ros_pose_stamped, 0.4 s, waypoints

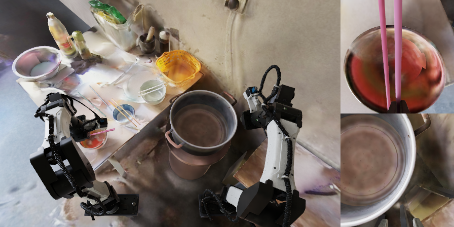R 288 -299 219, 49 10 -87, 20 -98 0, 24. L 264 354 109, 13 -7 -99, -95 -28 -11, 3. Camera -90 10 877, 52 -1 -86, 0 -100 2
right_pose: {position: {x: 0.2878, y: -0.2994, z: 0.2191}, orientation: {x: -0.961, y: -0.097, z: -0.256, w: 0.026}}
right_gripper: {position: 0.0243}
left_pose: {position: {x: 0.2641, y: 0.3541, z: 0.1094}, orientation: {x: -0.796, y: 0.601, z: -0.075, w: 0.012}}
left_gripper: {position: 0.0035}

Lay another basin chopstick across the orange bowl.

right_pose: {position: {x: 0.2887, y: -0.2996, z: 0.2195}, orientation: {x: -0.962, y: -0.097, z: -0.255, w: 0.025}}
right_gripper: {position: 0.0253}
left_pose: {position: {x: 0.2644, y: 0.3516, z: 0.0963}, orientation: {x: -0.804, y: 0.590, z: -0.069, w: -0.009}}
left_gripper: {position: 0.0000}
